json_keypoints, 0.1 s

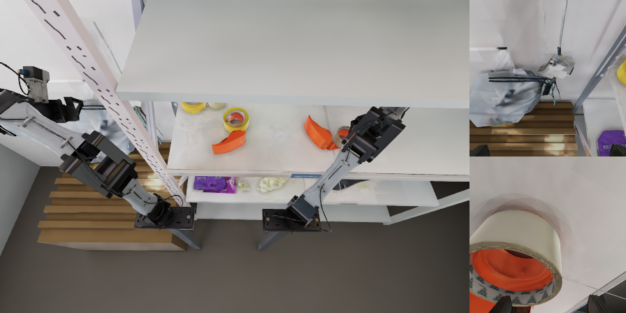R 318 -505 80, -4 19 -98, -90 -44 -5, 59. L 273 505 304, 82 0 -57, 1 -100 2, 92. Camera -177 -15 851, 46 0 -89, 2 -100 1
{"right": {"points": [323.1, -527.3, 197.5, 353.8, -487.4, 81.7, 283.1, -521.8, 77.9]}, "left": {"points": [174.8, 505.3, 372.8, 273.9, 448.9, 305.4, 272.7, 561.1, 303.2]}}

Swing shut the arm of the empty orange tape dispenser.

{"right": {"points": [322.9, -523.3, 200.7, 351.3, -486.0, 83.5, 280.7, -519.8, 81.8]}}
